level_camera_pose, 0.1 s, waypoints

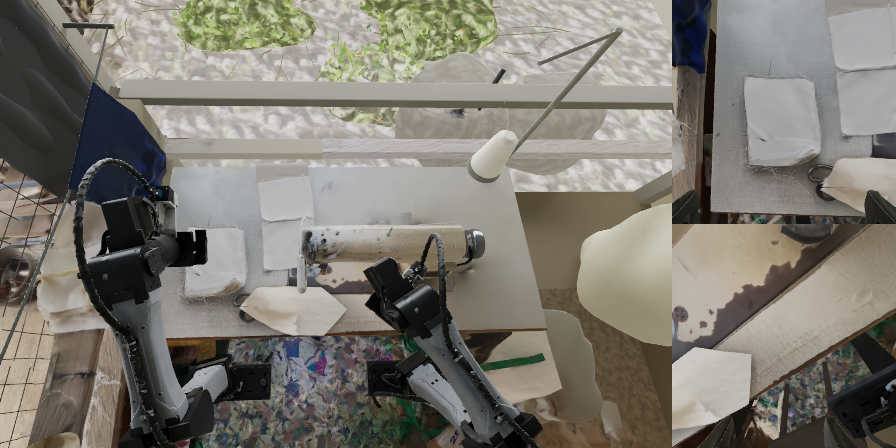R 151 848 141, -3 98 19, 80 14 -58, 52. L -286 708 245, -4 87 49, 100 2 5, 93. Camera 1018, 4 93 38, 100 -4 0
R538712285497598519580514442052 L429677311496587549600502505093

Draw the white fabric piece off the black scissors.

R532721284495599516571514432046
